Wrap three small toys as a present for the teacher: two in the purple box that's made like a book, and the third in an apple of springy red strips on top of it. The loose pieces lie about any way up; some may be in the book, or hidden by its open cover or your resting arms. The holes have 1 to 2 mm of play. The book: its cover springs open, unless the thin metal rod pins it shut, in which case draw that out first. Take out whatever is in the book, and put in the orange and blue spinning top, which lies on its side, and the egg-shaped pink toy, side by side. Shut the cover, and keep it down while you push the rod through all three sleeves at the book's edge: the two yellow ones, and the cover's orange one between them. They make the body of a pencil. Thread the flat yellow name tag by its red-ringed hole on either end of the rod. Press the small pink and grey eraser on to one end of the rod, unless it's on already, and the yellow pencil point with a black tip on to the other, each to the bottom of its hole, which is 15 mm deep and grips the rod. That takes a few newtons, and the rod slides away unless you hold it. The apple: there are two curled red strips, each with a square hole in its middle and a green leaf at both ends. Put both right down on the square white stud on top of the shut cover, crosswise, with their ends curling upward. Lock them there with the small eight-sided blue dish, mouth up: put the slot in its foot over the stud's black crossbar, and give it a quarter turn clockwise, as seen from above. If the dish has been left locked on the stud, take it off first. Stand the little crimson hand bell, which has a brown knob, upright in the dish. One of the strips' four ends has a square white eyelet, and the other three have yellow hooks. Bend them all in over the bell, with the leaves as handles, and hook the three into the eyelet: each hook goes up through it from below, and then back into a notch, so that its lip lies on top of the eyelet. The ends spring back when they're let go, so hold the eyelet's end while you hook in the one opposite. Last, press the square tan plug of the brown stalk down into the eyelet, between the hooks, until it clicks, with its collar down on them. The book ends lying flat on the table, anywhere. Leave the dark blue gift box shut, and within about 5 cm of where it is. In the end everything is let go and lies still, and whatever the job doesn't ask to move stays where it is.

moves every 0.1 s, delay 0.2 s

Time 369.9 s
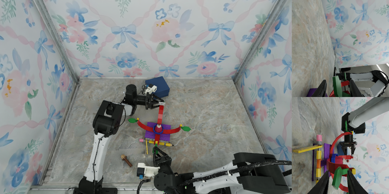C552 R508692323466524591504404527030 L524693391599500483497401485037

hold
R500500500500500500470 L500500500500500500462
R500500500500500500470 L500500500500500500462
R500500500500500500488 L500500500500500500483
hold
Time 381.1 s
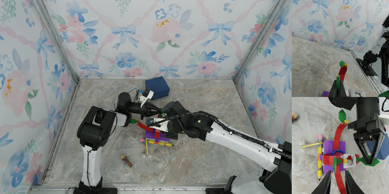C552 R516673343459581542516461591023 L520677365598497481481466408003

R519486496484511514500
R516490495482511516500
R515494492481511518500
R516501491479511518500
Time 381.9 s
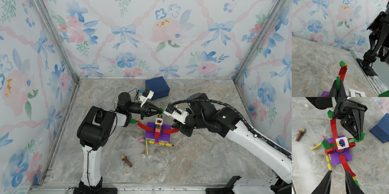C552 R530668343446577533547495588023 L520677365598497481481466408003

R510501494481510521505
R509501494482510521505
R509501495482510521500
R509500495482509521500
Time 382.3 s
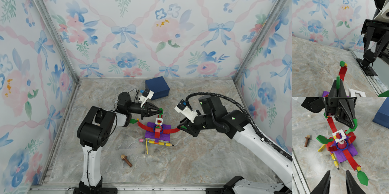C552 R537669342437572530559518579027 L520677365598497481481466408003

R509500496482509522500
R509501495482509522500
R509502495482509522500
R509501495482509522500
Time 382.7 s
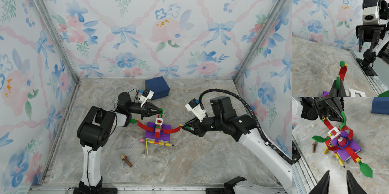C552 R543671342429564529564541565027 L520677365598497481481466408003

R509500496483508522500
R510501496483508522500
R510502495483508522505
R510502495483508522505
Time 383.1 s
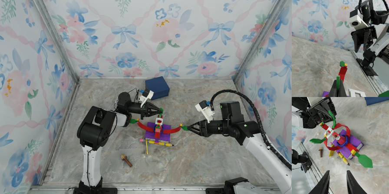C552 R549674342422555531563562547027 L520677365598497481481466408003

R510503495483508522500
R511503496483509523500
R512504496483509523500
R512503496484509523500
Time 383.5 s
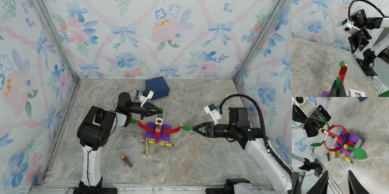C552 R555677342418545534555579527032 L520677365598497481481466408003

R512503497485508522500
R512505497485508522500
R506511501486506521500
R499515504488505518500
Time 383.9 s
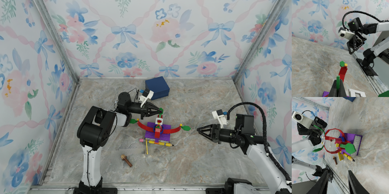C552 R561681341416535541541591507032 L520676365598497481481466408003

R495510505492502514500
R493506509496500510500
R491502511500498507500
R489505509500497505500
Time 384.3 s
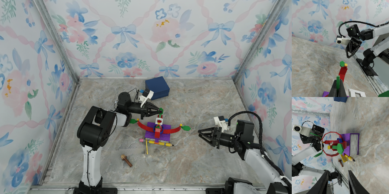C552 R562687343415529544529595494032 L520676365598497481481466408003

R489506506500497503500
R491505506500498502500
R493506506
R494508506
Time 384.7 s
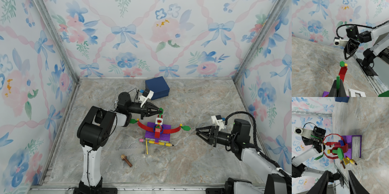C552 R559688345413526543526596495032 L520676365598497481481466408003

R494510506
R494510505
R496508504
R497505502
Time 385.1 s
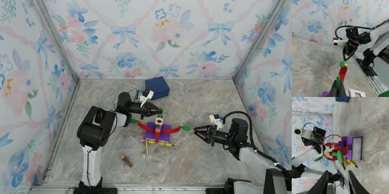C552 R558690347413525543526597495032 L520676365598497481481466408003

R498504501
R498505500
R498505500
R498506499
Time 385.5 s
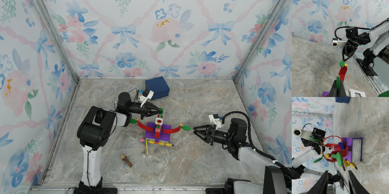C552 R557690347413525543525597496032 L520676365598497481481466408003

R498505499
R499503500
hold
hold
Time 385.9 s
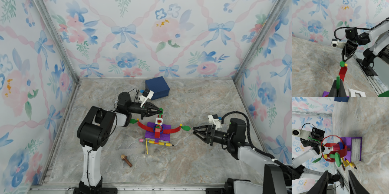C552 R557691347413525542525597494032 L520676365598497481481466408003

hold
hold
hold
R493501503501498500500
R487502506
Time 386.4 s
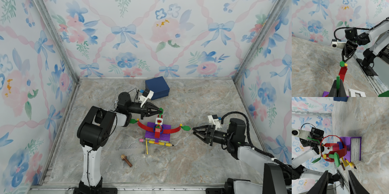C552 R557691347413526542525597494032 L520676365598497481481466408003

R485502508501497500500
R491499509
R494496510
R494494510
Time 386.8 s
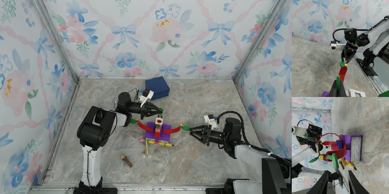C552 R553694347411526538526596494032 L520676365598497481481466408003

R492494510502501501500
R492495511
R493496511501500501500
R493495511
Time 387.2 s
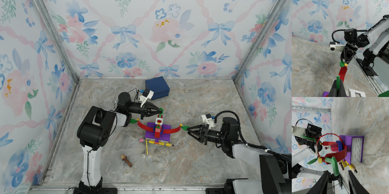C552 R550694349411526537526596495032 L520676365598497481481466408003

R495493511
R497491510
R499491509
R500492508
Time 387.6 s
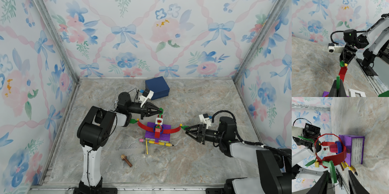C552 R548695350411526536526596495032 L520676365598497481481466408003

R500492507
R500494506
R500496503
hold
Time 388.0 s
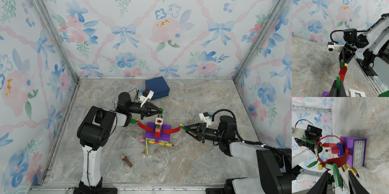C552 R548693351411525538526597496032 L520676365598497481481466408003

hold
hold
R500500500500500500467
R500500500500500500467
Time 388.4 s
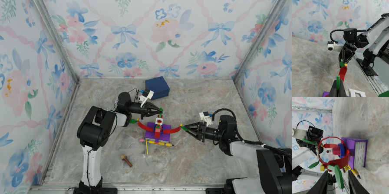C552 R548693351411525538525597496032 L520676365598497481481466408003

R500500500500500500487
hold
hold
hold
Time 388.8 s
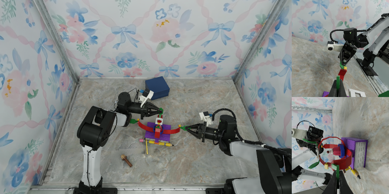C552 R548693352411525538525597496003 L520676365598497481481466408003

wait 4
R495495501499500493497 L500501501498500501497
R491490501498500486497 L500502502496500501497
R487487502497500479497 L500503504494500501497
R489491500496502475497 L499503506492500502497
R492501500493504472497 L499504505494500501497
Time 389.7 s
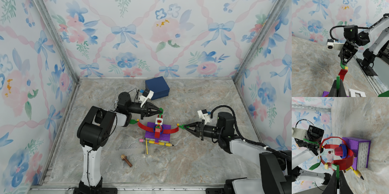C552 R544687353412531536533595498003 L520676366598497481481465408003

R494506500492505471497 L499505504495499501497
R495505500493504470497 L499506504496499501497
R495506500493504470497 L499506504
R501511500494504477497 L499506504
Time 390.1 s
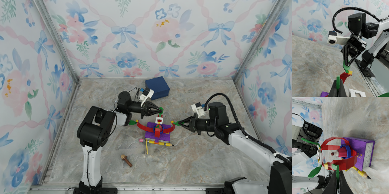C552 R537683354422552534554584495003 L520676366598497480481462410003

R503512499495504479497 L499506504
R503511499495504480497 L499506504
R498506500496502481497 L499506504
R500505500497502486497 L499505503
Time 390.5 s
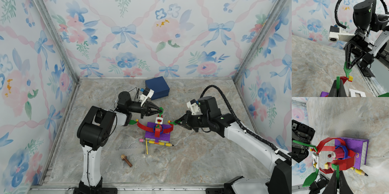C552 R535683354435568533570571490003 L520676366598497481481461410003

R504507499497502487497 L500503502
R504508499497502487497 L499502502
R499505500497501487497 L500502501
R498504500497501487497
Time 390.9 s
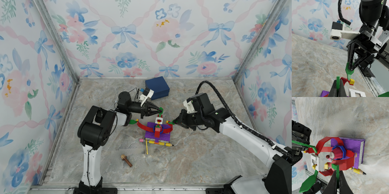C552 R533683354443576531577562488003 L520677366598497481482460410003

R500504500497502487497
R503505499497502490497
R506506498498502493497
R507506498498502496497
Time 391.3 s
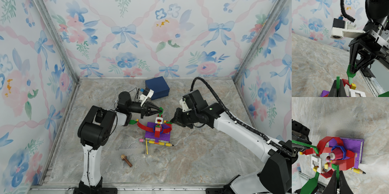C552 R530682355450582530583555489003 L520677367598498481482460410003

R506505498498502497497
R505505498498502498497
R504504498498502498497
R504504498
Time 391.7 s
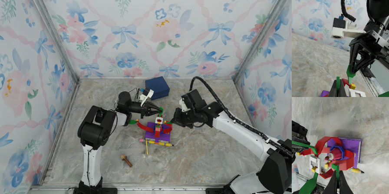C552 R531682355452583530584553488003 L520677367598498481482460410003

R503503499
R502503499
R501502499
hold
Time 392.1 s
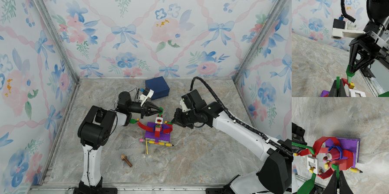C552 R532683354454584530585552486003 L520677367598498481482460410003

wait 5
R495502501500500501497 L500500500
R490502502500500502497 L500500501
R490501501
R487499502
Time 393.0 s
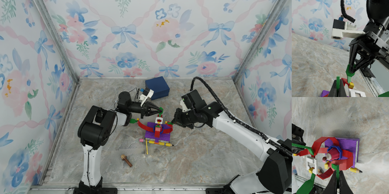C552 R532684355454584529585551485003 L520677367598498481482460410003

R486497502
R485497502
R484495503502499502497
R484494502502499502497
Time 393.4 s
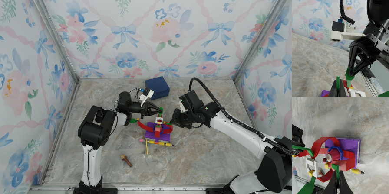C552 R529685355455584529585551484003 L520677367598498481482459410003

R484494503502499502497
R486494503501499502497
R489494502501499502497
R491494502502499502497
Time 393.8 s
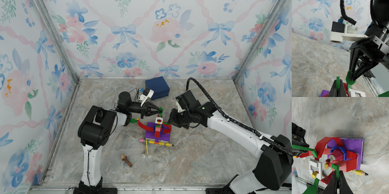C552 R526685355455584529585551485003 L520677367598498481482459410003

R493494501502499502497
R494494501502499502497
R494494501502499502497
R494494501502499502497
R494494501502498502497
R495495501
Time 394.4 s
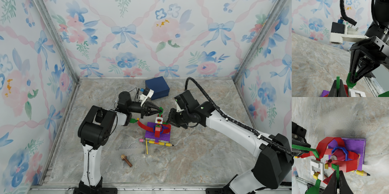C552 R525685355454584530585551485003 L520677367598498482482459410003

R497496501
R498497501
R498498501
R498498501
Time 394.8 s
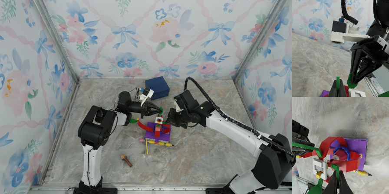C552 R525684356454583530584552486003 L520677367598498482482459410003

R499498501
hold
hold
hold
hold
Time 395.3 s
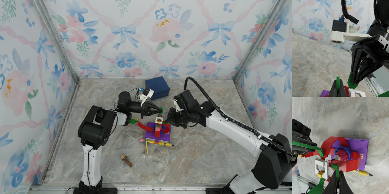C552 R524684356453583530584553486003 L520677367598498482482459410003

hold
hold
R500497501
R499494501499501499497
R499491501
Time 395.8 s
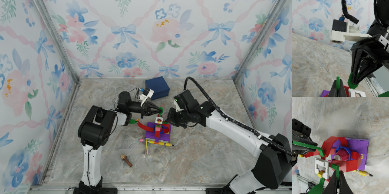C552 R524683356453583530584553487003 L520677367598498482482459410003

R501491500499501496497
R502492500499501495497
R502492499499501495497
R502494499500501496497
